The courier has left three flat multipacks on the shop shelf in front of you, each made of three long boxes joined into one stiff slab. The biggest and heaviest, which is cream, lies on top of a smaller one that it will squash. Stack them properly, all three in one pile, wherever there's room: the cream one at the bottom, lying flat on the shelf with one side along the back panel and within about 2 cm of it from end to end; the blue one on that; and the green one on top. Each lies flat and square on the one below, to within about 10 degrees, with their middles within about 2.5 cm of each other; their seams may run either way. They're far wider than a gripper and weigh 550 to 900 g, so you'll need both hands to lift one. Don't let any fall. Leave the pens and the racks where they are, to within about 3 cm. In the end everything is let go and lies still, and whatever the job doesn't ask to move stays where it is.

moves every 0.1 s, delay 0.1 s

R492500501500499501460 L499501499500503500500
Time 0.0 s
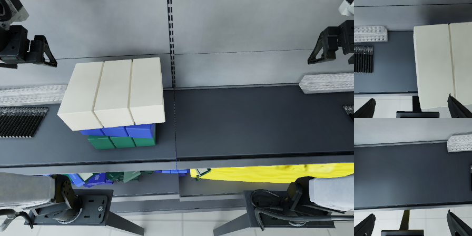C554 R590565338502589546600499498092 L412567340501589545600498502092

R484500503501498503460 L498501499501507501500
R471501505502496505460 L498504499501513502500
R461501506503496507460 L498505499502518502500
R469498504503498506460 L500502500503516501500
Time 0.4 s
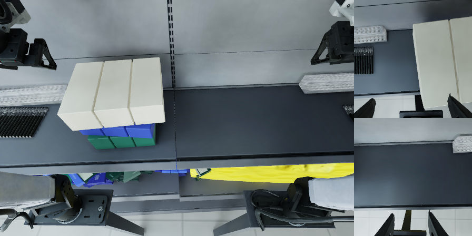C554 R584566340498589546600502502031 L411568339502590543600500495092

R468496503504498507478 L502501502504518501500
R464495504505498508500 L502502503505520501500
R466495502505497507500 L502502503505518501500
R464495502504498508500 L502502504505519502500
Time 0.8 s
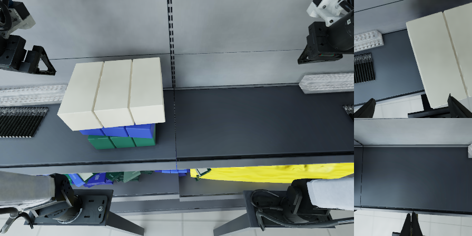C554 R574567342491588547600507507000 L410570339508590543598501479092

R460494503505497509500 L503502504505521502500
R465494502504498508500 L502502504504518501500
R465495501504498509500 L502504505504519501500
R461495503505497510500 L502506505504521501500
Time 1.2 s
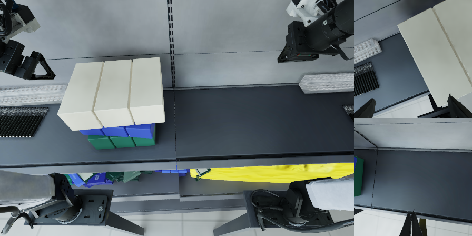C554 R561567344482585549598513512000 L410572340514589544592504461092

R466496501504497509500 L502504505504518501500
R465495500505497510500 L503504505506519502500
R461494502507496512500 L503504505507520503500
R465494499506496511500 L502503505506517502500
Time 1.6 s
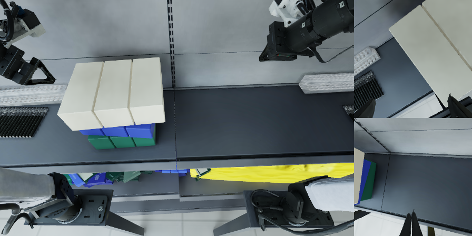C554 R551568347475581553597519517000 L410574341519588543585507447092

R464495498506496512500 L502502505507518503500
R460493499507496514500 L502504506508520503500
R466493497506496512500 L502504505507517503500
R466495497505495512500 L502504505507518503500
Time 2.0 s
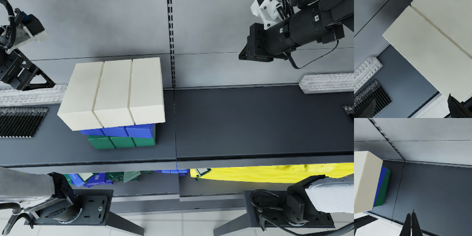C554 R539568349464574557593527524000 L410576341523587543574513434092

R462494499506495513500 L502504506507519503500
R466494497505495511500 L501503505506517502500
R465498496503495510500 L502504505505518502500
R462499499503494510500 L502504505505520503500
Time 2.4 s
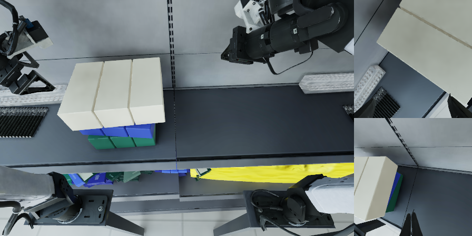C554 R527569351453565560588535531000 L409578342527586542560519423092

R466500499502495508500 L502504505504517502500
R465508501499495506500 L502504504503518501500
R462513503499494505500 L502503504502519501500
R467512502499495504500 L501500505503517501500
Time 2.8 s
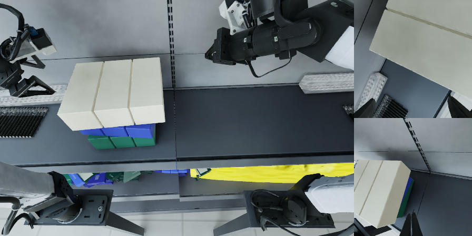C554 R517569352446559560584540537000 L410581343531587537547520414092

R467517501498495504500 L500496508504518502500
R465517502498494504500 L500495508505520502500
R469516501498495503500 L500495508505517501500
R473519500496495502500 L500496508505516501500
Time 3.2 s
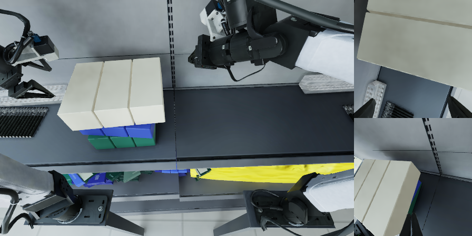C554 R506574354441557557581543541000 L410584343536589529531518407092

R476516499497496502500 L500494507505515500500
R477515499497496502500 L500494507505514500500
R479515498497496501500 L500494508505512500500
R483511498497497501500 L500493507505509500500
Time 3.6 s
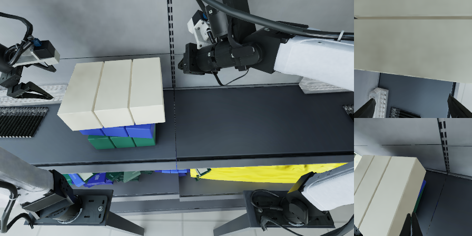C554 R500580355439559554579544542000 L410585344539589523517518403092

R486509498498498501500 L500494507504507499500
R487505498498498501500 L501495507504505499500
R488505498 L501496507503505499500
R488505499 L501496507503504498500
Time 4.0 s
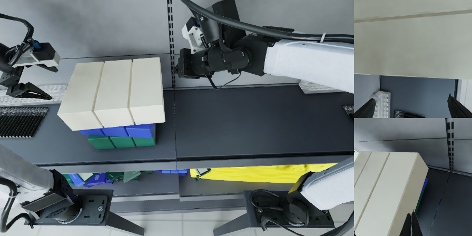C554 R497584355439561551579544542000 L409586344540589521510518402092

R488503500499499501500 L501496507502504498500
R489504500499499500500 L501496507502504498500
R490501500 L501495507503503499500
R492497500 L501493507504502499500
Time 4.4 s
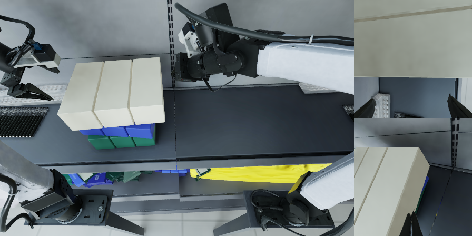C554 R495587354439563549579544542000 L409588345542589518507516402092

R493493500 L501493506504501499500
R494492500 L501493506503500499500
R494492500 L501492506503500499500
R494492500 L501492506503500499500
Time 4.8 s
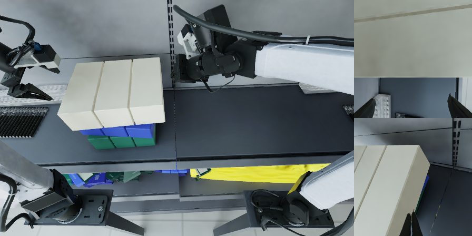C554 R495588354440563549580544542000 L409588345542589518506517402092

R494492501 L501494504503500499500
R496492502 L502497502
R497493502 L501498501
R498496501
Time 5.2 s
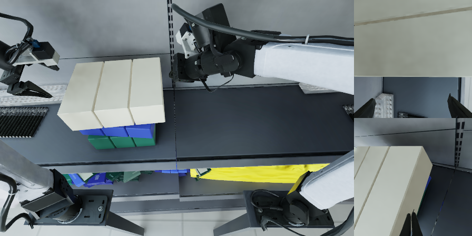C554 R493587354439562549579545542000 L409586346542588520506519402092

R499498501
hold
hold
R498508501498500499500 L500508502497500499500
R497516502496499497500 L499517503494499498500
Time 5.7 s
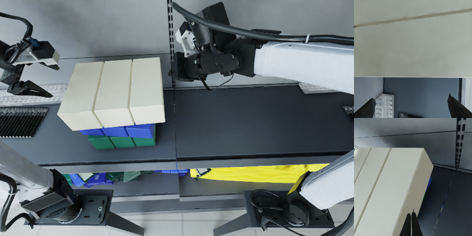C554 R493586354438562549579545542000 L409586346543588520506519402092

R496525502494499496500 L500524503492499496500
R497528500494499495500 L502525501491499496500
R498525499495499496500 L503523499491499496500
R498520498495499496500 L504521499492499497500
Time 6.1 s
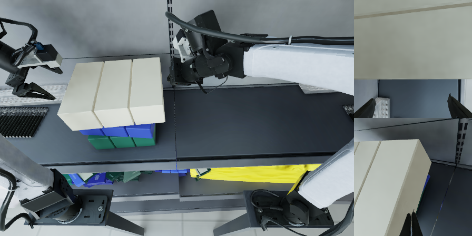C554 R492593356441566546580544540000 L409591348545588515507513401092

R497518497496499497500 L504519498492499497500
R496515497496500497500 L504517498493499497500
R497512498497500498500 L504516498493499497500
R497510499497500498500 L504516497494499498500
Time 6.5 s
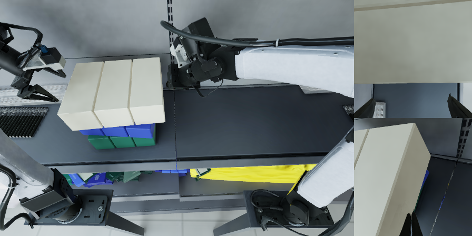C554 R490599355443570543581543539000 L409595348547587511507508401092

R499508499 L505513497495499498500
R498507498 L505512497495499498500
R496507498 L505512497495499498500
R496506498 L505512497495499498500
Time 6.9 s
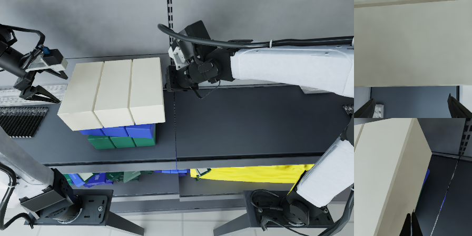C554 R489600355443571542582543539000 L410596349548587509507507400092

R498505499 L504511497495499498500
R500502500 L504510497496499499500
L504509497496499499500
L504508497496499499500
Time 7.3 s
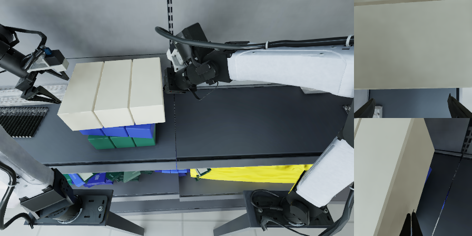C554 R488601355443572541582543539000 L410597349548587508507506400092

L503508496496499499500
L502507497497499499500
L501505498
L500502499
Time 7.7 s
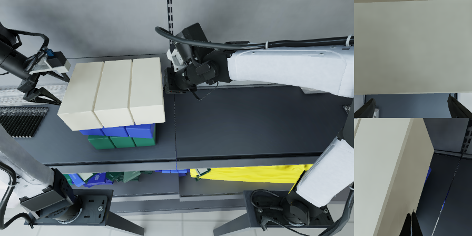C554 R488601355444572541582543538000 L411598348549587506508503400092

hold
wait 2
R495500499 L504501500
R492500499 L508501501
R492501499 L508500501
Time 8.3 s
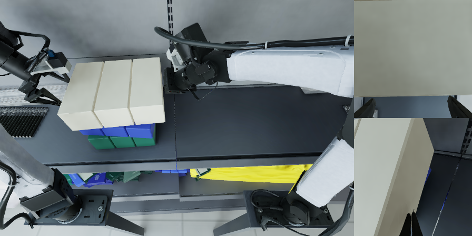C554 R488601355444572541582542538000 L411599348549587506508502400092

R494499498 L507497500
R492497496499498501500 L506495500502500499500
R490496494499497502500 L508494501502500498500
R488495493499496503500 L510493501503501497500
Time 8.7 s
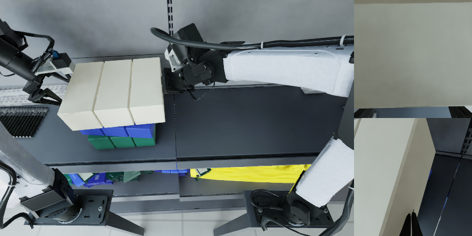C554 R487602355445572542583541537000 L413600348549587505508501400092

R488494493499495504500 L511492501503501496500
R488494493499495503500 L510492501503501496500
R488494493499495503500 L510492501503501497500
R489494493499495504500 L510492502503501497500
R489494493499495504500 L509492502503501497500
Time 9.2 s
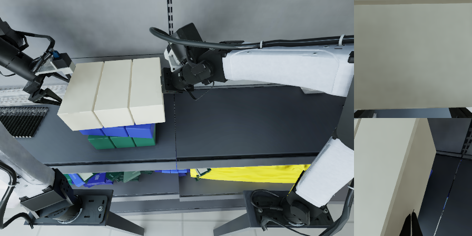C554 R486602355445572542583541537000 L413600348549587505508501400092

R489494493499495504500 L509492502504501497500
R489495493499495504500 L509492502504500497500
R490495493499496504500 L509492502503500497500
R490495493499496503500 L508492502503500497500
R490495493499496503500 L508492502503501497500
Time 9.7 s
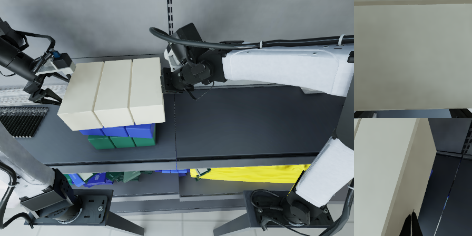C554 R486602355445572542583541537000 L413600348549587505508501400092

R490495493499496503500 L508492502503501497500
R490495493499496503500 L508492502503501497500
R490495493499496503500 L508492502503501497500
R480487485499491507500 L516487505507501493500
R469479477499486512500 L525481509511501489500
R467478475499485512500 L527480509511501488500
R466470474500485514500 L530477509511501486500
R464463473500483516500 L533474510511502484500
R473453476502484516500 L534468512511501485500
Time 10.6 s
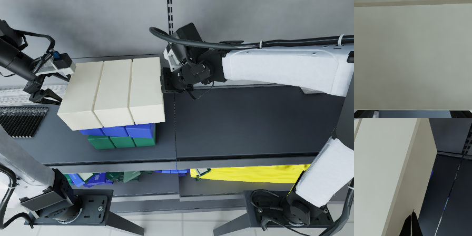C554 R486601355445572542583541538000 L413599349548587508509505400092

R481445479503485517500 L534463513511501486500
R485440481504485517500 L534460514512501487500
R489437480505484516500 L539457513511501486500
R490435479506484516500 L542456511510501485500
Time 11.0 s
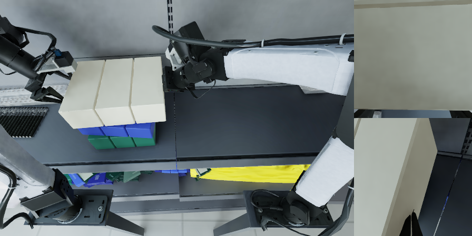C554 R488601356444572541583543537000 L415598350548587509508506400092

R488433480507485517500 L541457509510500485500
R485434479507485517500 L539459509510500485500
R483438477506485517500 L538461508510501485500
R482440475506484517500 L537462508510501484500
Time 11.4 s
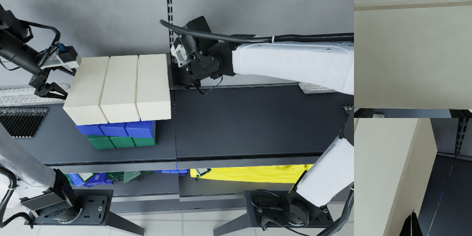C554 R492599357445573540583542537000 L419595351548587509508506400092

R481441475506484517500 L537462507510501484500
R481442474505484517500 L538461507510502484500
R481444473505484517500 L539461507510503484500
R479445472505483517500 L537461507510503484500
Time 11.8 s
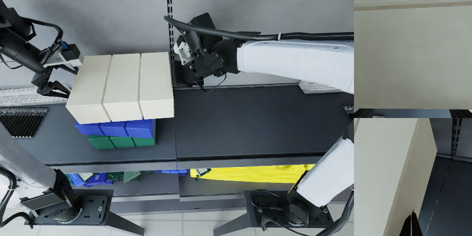C554 R494597357445573541583543536000 L421594351549587509508507400092

R477447472505483516500 L535463506510502484500
R476448471504483516500 L534465505510502484500
R475449471504483516500 L533465505510502484500
R474448472505483517500 L533466505510502484500
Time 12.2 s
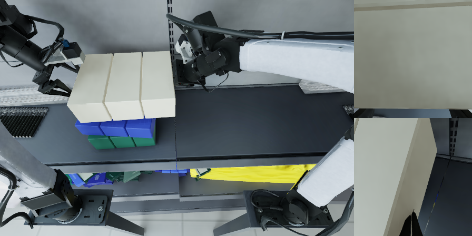C554 R495597357445573541583542536000 L422593352549587510507507401092

R474447472505483517500 L532466505509502484500
R474448472505483517500 L532467505509502484500
R474448472505483517500 L532467505509502484500
R474448472505483517500 L532467505509502484500
R480448472505484518500 L539467507507504485500
R485448472505485519500 L545467509505505487500
R494447471505483518500 L557460510506504484500
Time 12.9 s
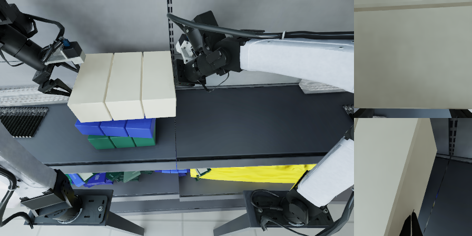C554 R496597358445572541583543536000 L423592352548587510507507401092

R500449469505481516500 L565458508506502480500
R496451468504479515500 L563460506506501479500
R499453468504478515500 L567458505506502478500
R503454468504478515500 L572456504506503477500
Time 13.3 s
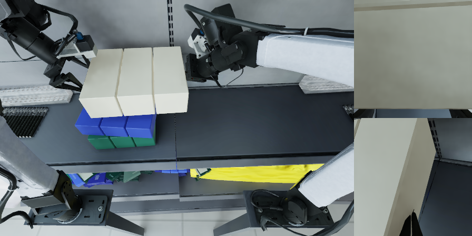C554 R505593359445572543583543535000 L432590353548587508507506400092

R494456466504478515500 L563457503507503478500
R486457465505478516500 L555457502507503478500
R487461466504478516500 L558462504506504478500
R497464467503479517500 L568466508505506479500
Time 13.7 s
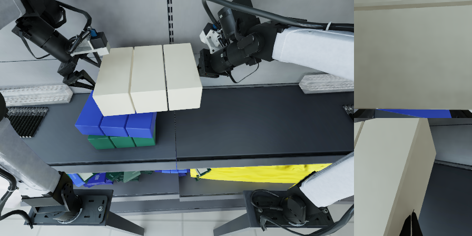C554 R514591361446572544584541536000 L441589355550586507508504400092

R498465467502479517500 L570468508503507478500
R499466467503479517500 L572468506502507478500
R500466468504479517500 L574470507502508478500
R495467467504479517500 L569469505502507479500
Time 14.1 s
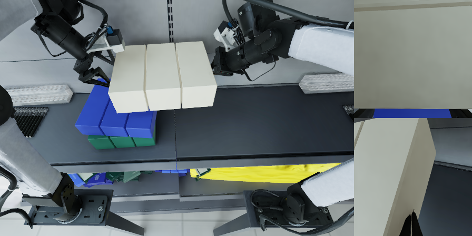C554 R526590362447572544584541535000 L453589357551586507506504400092

R495466469504478518500 L571468504502508479500
R497467470505478518500 L573467504503508479500
R488467469504479518500 L564467503503508480500
R479467468505478518500 L556468499502508481500
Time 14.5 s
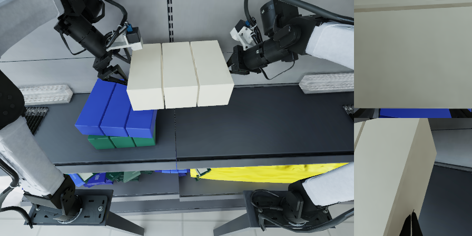C554 R538590364447572545585541534000 L465589360553585506505504400092

R481464471506478518500 L559468500503508481500
R491461475507479519500 L570468502503509481500
R489460477507480519500 L568468501503509482500
R490460481508480519500 L568468501503509482500
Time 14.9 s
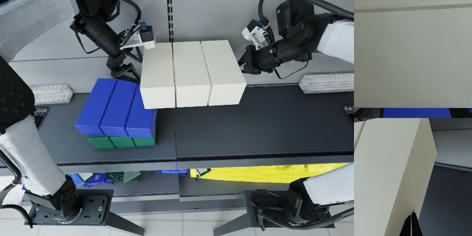C554 R545591364447572545585541533000 L473589361554584505504504400092

R491462483508479519500 L569468501503509483500
R487462485508479519500 L566468501504509483500
R489466489509480519500 L568471501503508483500
R490469489508481520500 L570473499503509484500
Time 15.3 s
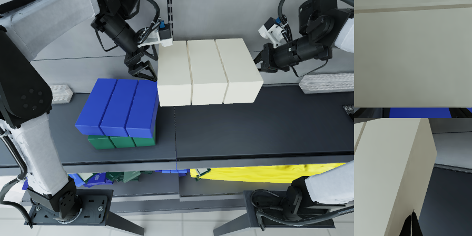C554 R557590365448572547585541532000 L484589363555584504502504400092

R486469488508481520500 L566472498503509484500
R487474490508482519500 L567477497503509484500
R487478492508482520500 L567480497503509484500
R484479491507483520500 L564480496503509484500
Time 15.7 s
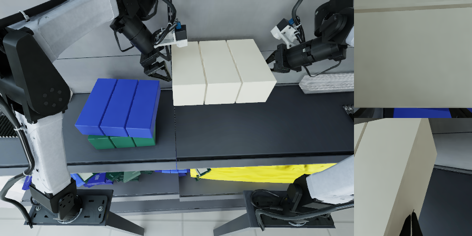C554 R569592367448571547586541532000 L496592366555583504501504400092

R477488489506483521500 L561488492501510484500
R471494489506483523500 L559494489501510484500
R469499488505483524500 L559499487500511485500
R467511485502484525500 L557507484499511486500
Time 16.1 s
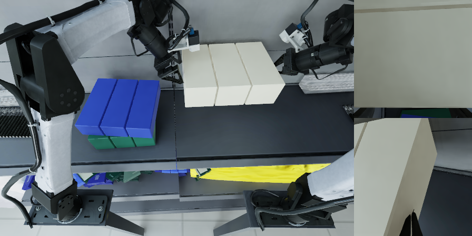C554 R576596370449571549586540532000 L503596368556583505501505400092

R465518484501484525500 L555515483498512486500
R461511485502484525500 L551509484499512486500
R459510485503484524500 L548508484499511486500
R460510486504485524500 L548506486501511486500
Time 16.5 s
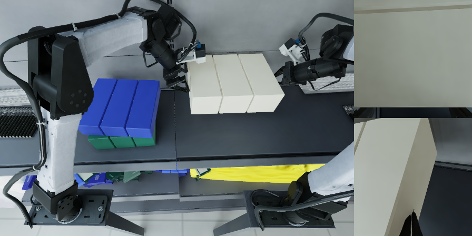C554 R581609370449572547586541531000 L508608369555583504500504400092

R460507486504486524500 L547503486501511486500
R459507484502486524500 L546503485500511486500
R458504485503486523500 L545499485501511486500
R458500485504486523500 L545495486501510486500
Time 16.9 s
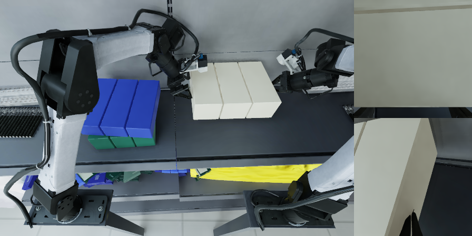C554 R584620372449572547586541531000 L511619371556583504500505400092

R457497484503486523500 L544491485501510486500
R457494484503486523500 L543487485501510486500
R455488484503487523500 L541481485502510486500
R454487484504487523500 L541480486502511486500
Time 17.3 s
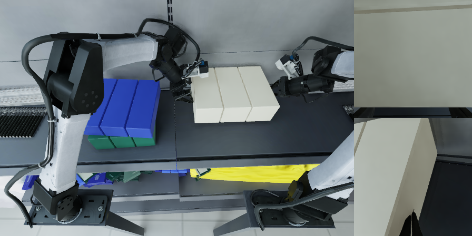C554 R585624372449572547586541531000 L512623371556583504500504400092

R455487484504487523500 L541479487502511485500
R455489484503487523500 L543481487503511485500
R455491484503487523500 L543481486503511485500
R455491484502487523500 L543480486502511485500
